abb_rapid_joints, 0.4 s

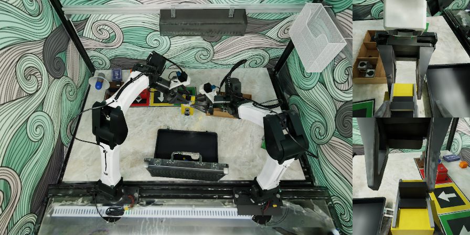R joints 16 105 61 14 -63 -28, 380 -37 176, 13 97 -22, 99 -13 1, 34. L joints -22 119 112 -61 57 64, 375 1 218, -13 -86 -50, -99 14 2, 46. Camera -136 26 888, 52 2 -85, 1 -100 -2
T_ROB_R: MoveAbsJ [16.1,104.6,61.3,13.6,-63.4,-28.0], vmax, fine, tool0;
T_ROB_R: g_MoveTo 34.4;
T_ROB_L: MoveAbsJ [-21.9,119.4,112.2,-60.7,57.0,63.6], vmax, fine, tool0;
T_ROB_L: g_MoveTo 45.9;

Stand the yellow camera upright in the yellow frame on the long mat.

T_ROB_R: MoveAbsJ [21.8,130.2,96.7,2.7,-60.0,-24.6], vmax, fine, tool0;
T_ROB_R: g_MoveTo 18.0;
T_ROB_L: MoveAbsJ [-17.2,111.4,109.7,-65.0,50.6,66.4], vmax, fine, tool0;
T_ROB_L: g_MoveTo 46.6;
